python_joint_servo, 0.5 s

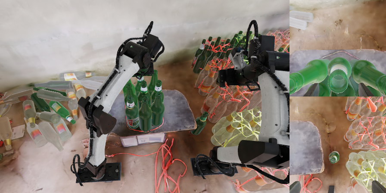R joints -13 77 99 -84 -6 -11, 276 -325 311, 48 -1 -88, -2 -100 0, 94. L joints -39 116 134 -83 -23 -36, 392 50 278, 54 6 -84, 5 -100 -4, 51. Camera -132 43 827, 56 -1 -83, -5 -100 -3
right.servo_j([-0.225, 1.345, 1.722, -1.460, -0.099, -0.183])
right.gripper.move(0.094)
left.servo_j([-0.675, 2.032, 2.339, -1.442, -0.401, -0.622])
left.gripper.move(0.051)

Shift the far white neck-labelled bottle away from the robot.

left.servo_j([-0.664, 1.934, 2.091, -1.242, -0.392, -0.615])
left.gripper.move(0.050)
